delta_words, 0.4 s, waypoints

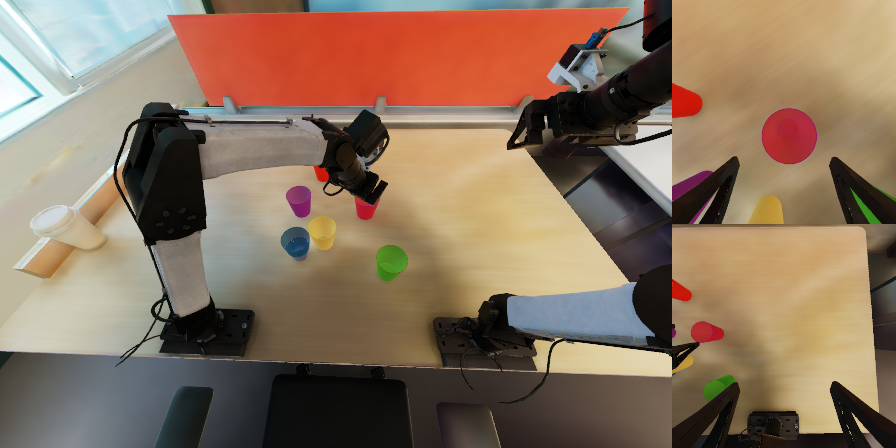R 365 244 345, 2 88 47, 100 0 -4, 95. L 63 439 424, 30 87 39, 79 0 -61, 95. Camera 567, -2 82 58, 100 2 0

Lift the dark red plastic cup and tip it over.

L right 2 down 9 near 4 tipnear 1 cw 1 tipleft 1
